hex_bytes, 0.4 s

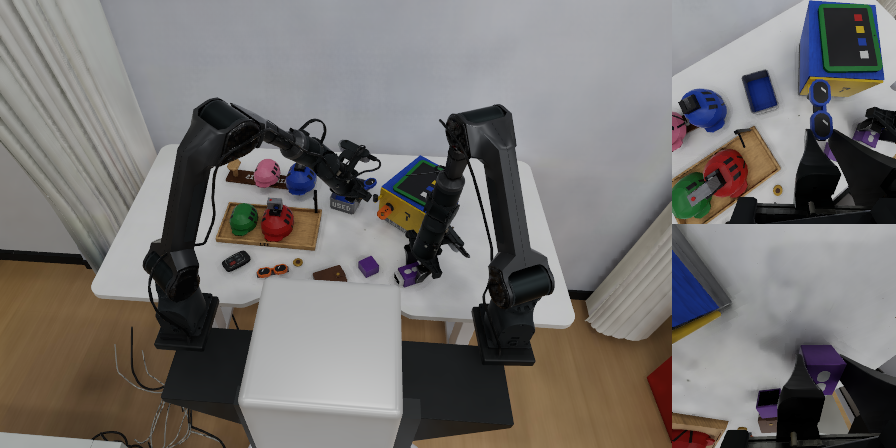R 200 961 699, -15 99 -7, 36 -1 -93, 42. L 46 813 827, 38 85 37, 75 -5 -66, 25. Camera 983, 0 74 67, 100 0 0

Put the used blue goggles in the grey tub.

800800800800800800FFF99D5E792C8D47896ACD14
